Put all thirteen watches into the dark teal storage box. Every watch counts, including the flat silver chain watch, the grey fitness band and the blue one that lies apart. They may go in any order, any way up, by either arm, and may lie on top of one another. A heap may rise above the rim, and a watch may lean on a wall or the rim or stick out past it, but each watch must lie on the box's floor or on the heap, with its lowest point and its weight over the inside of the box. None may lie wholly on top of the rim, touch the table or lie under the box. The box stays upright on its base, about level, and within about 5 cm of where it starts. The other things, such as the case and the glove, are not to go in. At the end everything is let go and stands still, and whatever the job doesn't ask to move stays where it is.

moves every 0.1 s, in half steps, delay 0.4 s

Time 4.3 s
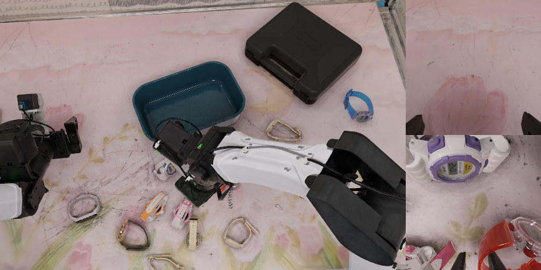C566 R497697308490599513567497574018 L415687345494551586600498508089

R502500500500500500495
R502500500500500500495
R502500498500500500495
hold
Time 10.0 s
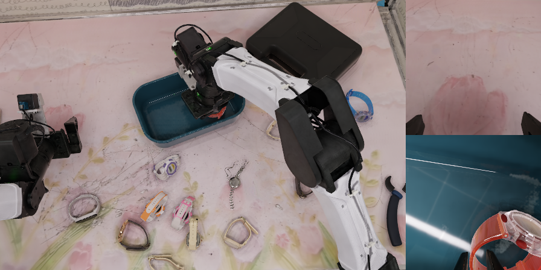C566 R499697356491598518583497556016 L415687345494551586600498508089

R500494502
R500494502
R500494502
R500494502
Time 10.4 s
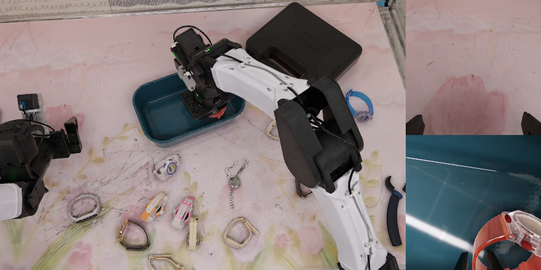C566 R499697356491598518583498556016 L415687345494551586600498508089

R500494502
R500494502
R498474504504500502500
R496456506508500504500
R496412508513502509500
R496370508517504513500
R507338478513520513507
R521328447506534508507
R539378394492552500515
R553432355482564493512
R565494330477574489517
R571526324477582487512
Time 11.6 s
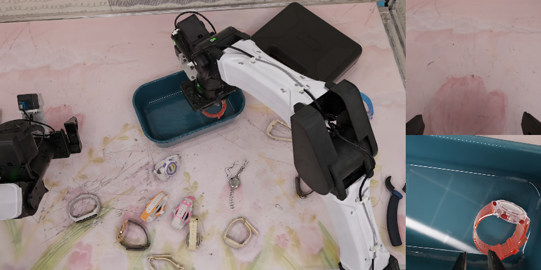C566 R499682355487596523585499552021 L415687345494551586600498508089

R565542350487584491518
R556544373496584496512
R541538416504578498510
R525530449510570501500
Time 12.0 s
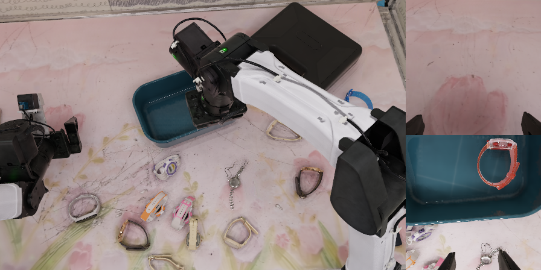C566 R504671334494598519596501528041 L415687345494551586600498508089

R511514485512550501500
R508504500510532501500
R507496508508518500500
R510496507508510498500
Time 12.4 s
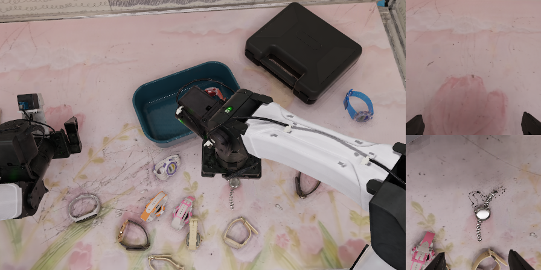C566 R512678313505599511600496497057 L415687345494551586600498508089

R512496507506506498500
R512496505506504498500
R512496503
R510496503
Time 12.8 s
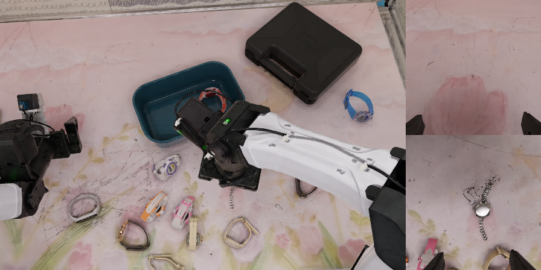C566 R512681310506599512597497478059 L415687345494551586600498508089

R506498502
hold
hold
hold
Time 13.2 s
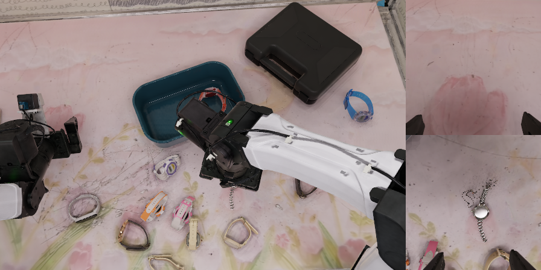C566 R513680311506599515597498476059 L415687345494551586600498508089

R495518510502500504500
R491532519506500508500
R493554522506500508500
R495568524506498506500
R495572520504496504500
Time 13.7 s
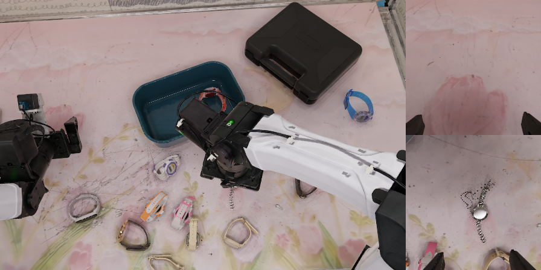C566 R513680311506599515597497475059 L415687345494551586600498508089

R497574516500496500500
R497566512
R499556510498496498500
R502544504496494496500
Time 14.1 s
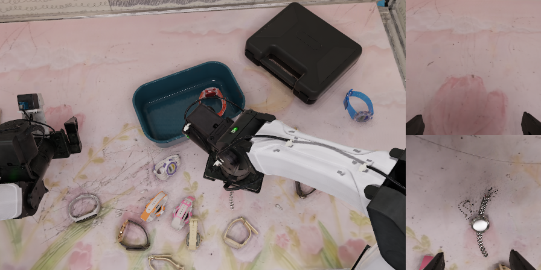C566 R514687313504598517596500474059 L415687345494551586600498508089

R504536500494494496500
R504528500494496496495
R504522498496496496495
R502518498496496496494
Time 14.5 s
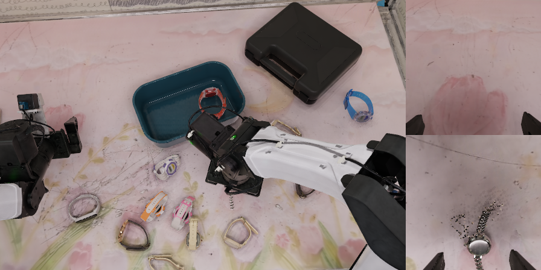C566 R515696314505598517596500473059 L415687345494551586600498508089

R500516498496496496494
R502516496496496496494
R502516498496496496494
R502514498496496498494
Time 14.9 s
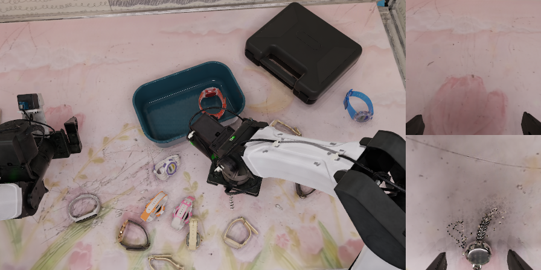C566 R515698314505598517596499474054 L415687345494551586600498508089

R500508498498496498494
R498502500498498500494
R498500500498500500494
R498500500500500500494
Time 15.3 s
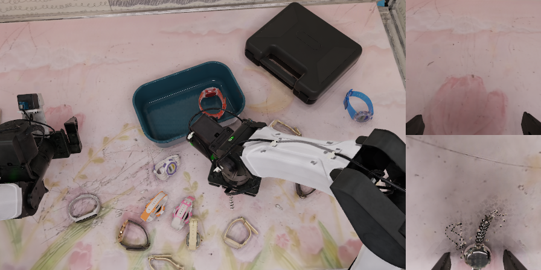C566 R516699314506598516597498474047 L415687345494551586600498508089

R498498500500500500494
R498498500500500502494
R498498500500500502494
R498498500500500502494
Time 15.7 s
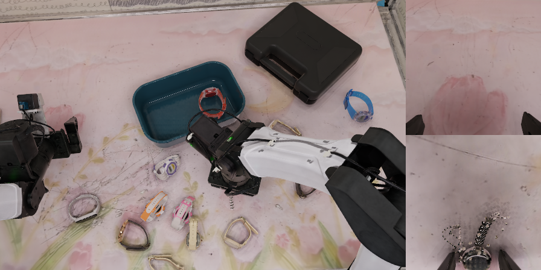C566 R516700314507599515597497476038 L415687345494551586600498508089

R498498500500500502494
R498498500500500502494
R498498500500500502494
R498498500500500502494
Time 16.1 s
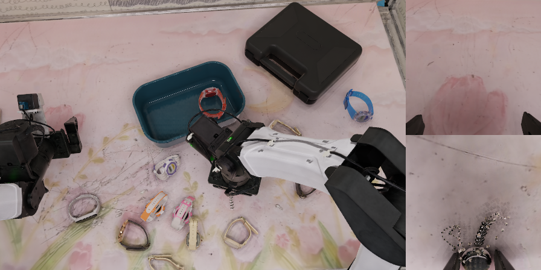C566 R516700313507599515597497476030 L415687345494551586600498508089

R498498500500500502495
R498498500500500502495
R509482491496500496507
R519468483493500492500
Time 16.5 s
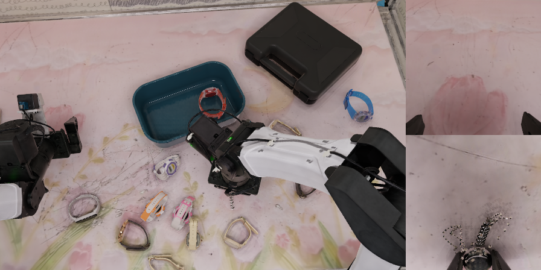C566 R516700314507599515597497476025 L415687345494551586600498508089

R521434481491500491500
R515402487492500494500
R497390512498500498500
R488394527502500500500
R486424533502500500500
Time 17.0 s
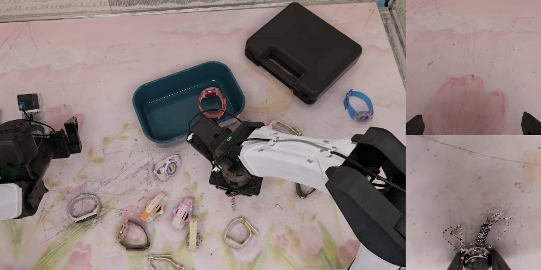C566 R517699312510599513597494476025 L415687345494551586600498508089

R488450531502500500500
R497478516
R502496504
R506504496496500494500
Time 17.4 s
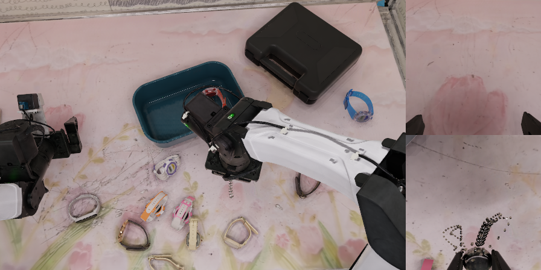C566 R514685315507599514597496476025 L415687345494551586600498508089

R504504498
hold
hold
hold
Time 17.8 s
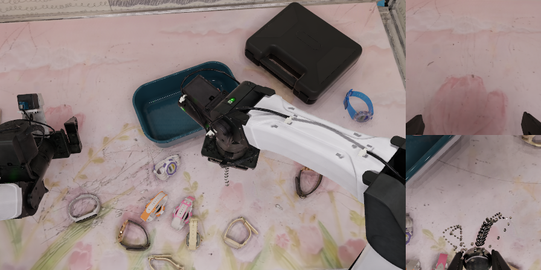C566 R512678320505599516597499475025 L415687345494551586600498508089

hold
hold
hold
hold
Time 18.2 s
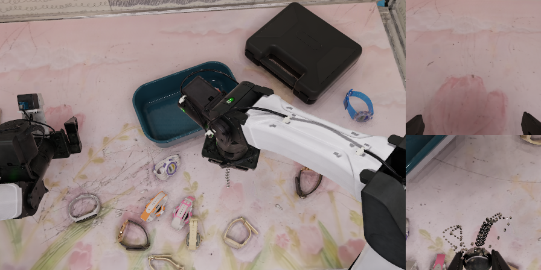C566 R513679319506599515597497475025 L415687345494551586600498508089

hold
R489490513502492502500
R476482525504486504500
R447468549508476506500
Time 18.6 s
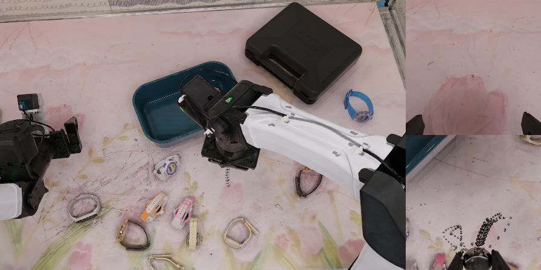C566 R513679319507599515597497475025 L415687345494551586600498508089

R428460564509470509500
R409462581509464509500
R400468588510460507500
R394484590510458507500
R390496589510456505500
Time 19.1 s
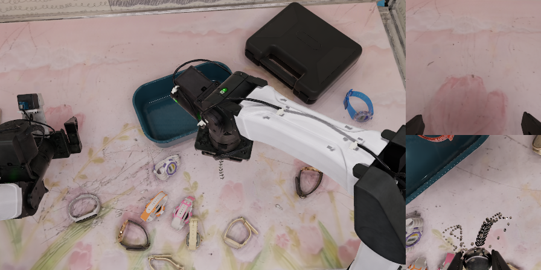C566 R507675324503598518598500482025 L415687345494551586600498508089

R401528580510456505500
R407554572510456505500
R439586542508460504500
R456600527510462507500
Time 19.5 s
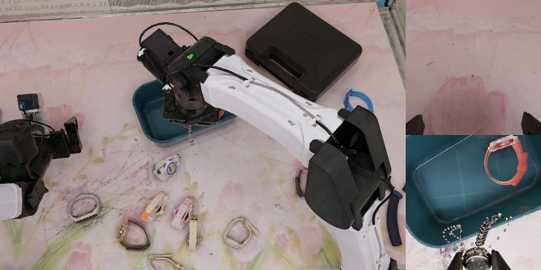C566 R490670341495596526600506499025 L415687345494551586600498508089

R473592514509470509500
R473574514511478513500
R469542520513486517500
R471526518511490517500
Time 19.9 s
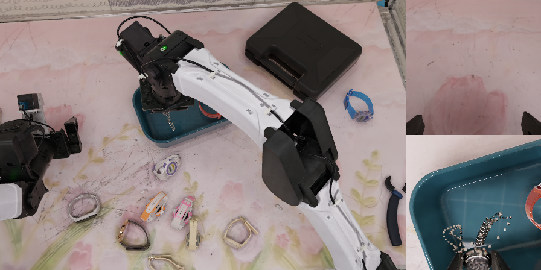C566 R479680350491596528598504518025 L415687345494551586600498508089

R473508516509494515514
R479502511505496512513
R484500507503496510508
R488502503502496508500
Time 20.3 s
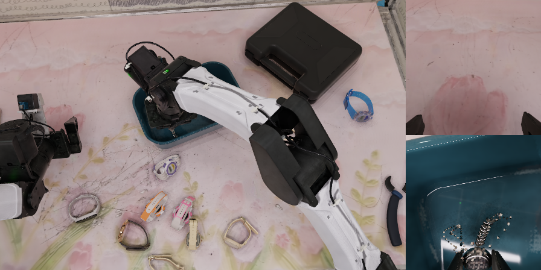C566 R479693350490596528596503527025 L415687345494551586600498508089

R490502501502498508500
R492502500500498506500
R494500500
R494496502
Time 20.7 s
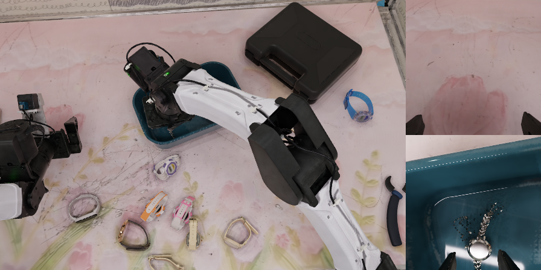C566 R477694351486594531596505529037 L415687345494551586600498508089

R496496502
R498496500
hold
hold
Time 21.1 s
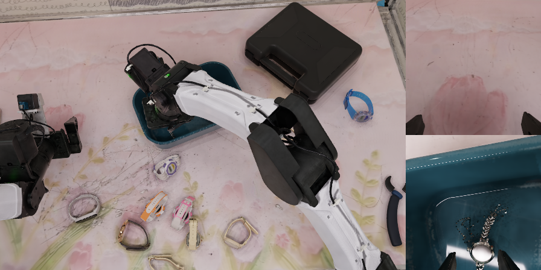C566 R476695351484594531595507530037 L415687345494551586600498508089

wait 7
R500478502504500502500
R496460504506500506500
R496420506511500511500
R496384506515498515500
R529374484509502511500
R562380464500504502500
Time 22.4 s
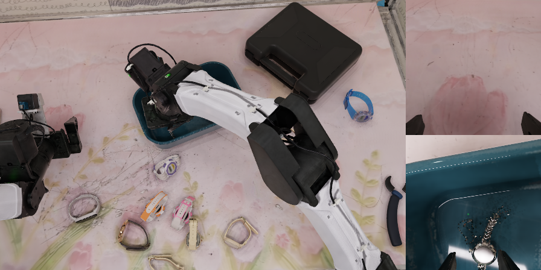C566 R476695351483594531595508530037 L415687345494551586600498508089

R608428440488514493500
R635470430479520489500
R651504421475528486510
R649512423475534486510
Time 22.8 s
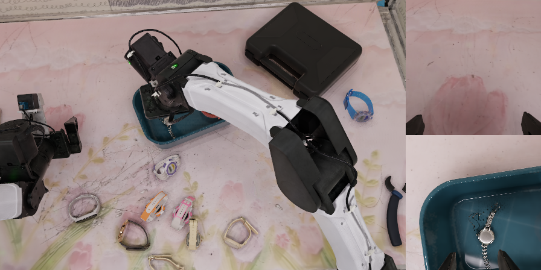C566 R477679351477590536595512530037 L415687345494551586600498508089

R641506424479538491513
R637498426482540495508
R639502426484542495511
R641506426486544495507
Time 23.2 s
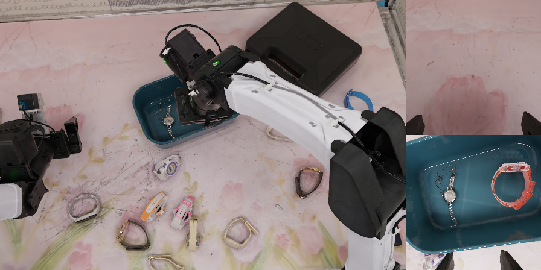C566 R498672340486594530597508521044 L415687345494551586600498508089

R639518426486544495511
R639526426486542493508
R626532432486540493511
R614534439488536493507
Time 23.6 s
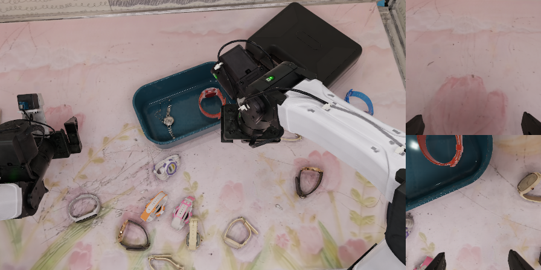C566 R522673329495597524600505501058 L415687345494551586600498508089

R583528453490532493500
R560522466492526494500
R531512482494518494500
R517508491496510494500
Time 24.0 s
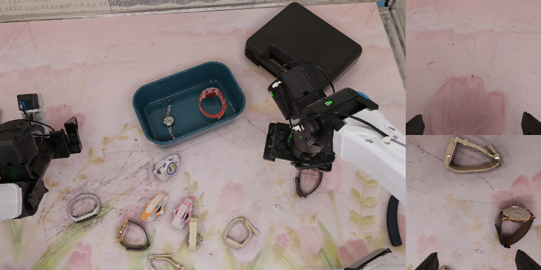C566 R542676319501598520598502482070 L415687345494551586600498508089

R510504495496508496500
R510504497496506496500
R508504496496506496500
R508504496496506496500
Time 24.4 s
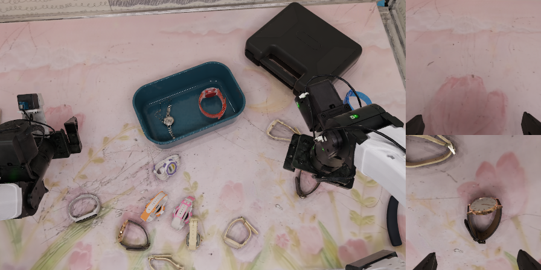C566 R553679313505599516595500469074 L415687345494551586600498508089

R506504494496504496500
R506504496
R504504498
hold
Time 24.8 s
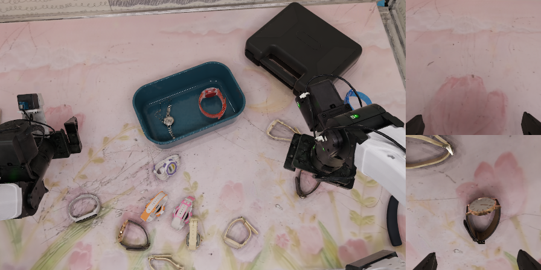C566 R554679313506599516595500467074 L415687345494551586600498508089

hold
hold
hold
hold
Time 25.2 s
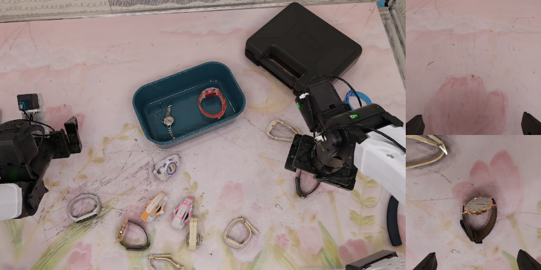C566 R554680313508599514594498466074 L415687345494551586600498508089

R499512520508498502500
R500528538514494505500
R502556540514490505500
R502576538512486503500
R498576526508486502500
R497568520506488502500
